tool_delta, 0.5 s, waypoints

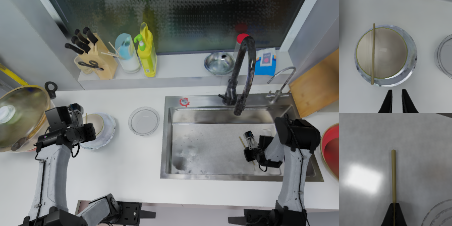R 331 1054 333, -15 86 49, 96 1 28, 4. L -401 680 312, -10 86 50, 98 0 19, 16. Camera 1068, -9 87 49, 99 10 0

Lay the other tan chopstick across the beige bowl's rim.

R533469443506498492496 L500500500500500500501
